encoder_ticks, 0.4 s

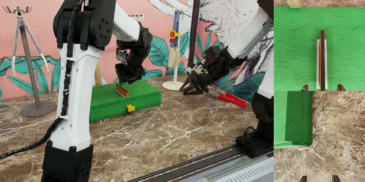R joints -4 87 33 3 -36 20, 338 -227 73, 55 55 -63, 1 -76 -65, 28. L joints -45 111 88 -38 -29 -42, 392 28 135, 63 4 -78, 9 -100 2, 34. Camera -320 291 410, 84 -37 -38, -40 -91 0
1998,3036,2428,2080,1633,2281,28,1536,3312,3050,1618,1718,1565,34

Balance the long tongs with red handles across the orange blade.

1872,2999,2463,1895,1689,2075,29,1536,3312,3050,1618,1718,1565,34
